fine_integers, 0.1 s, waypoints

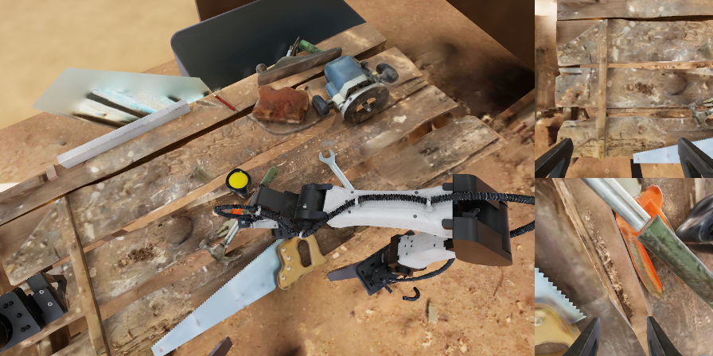R 249 -89 69, 29 11 -95, 91 -36 23, 41. L 281 351 319, 50 -1 -86, -1 -100 0, 94. Camera 103 23 784, 33 -19 -92, -50 -87 0
24919,-8869,6945,24816,17360,4577,4106,28108,35116,31924,30297,-221,8189,9400

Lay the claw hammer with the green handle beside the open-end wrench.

25560,2293,6945,16156,23579,3108,4204,28104,35113,31928,30295,-221,8189,9400
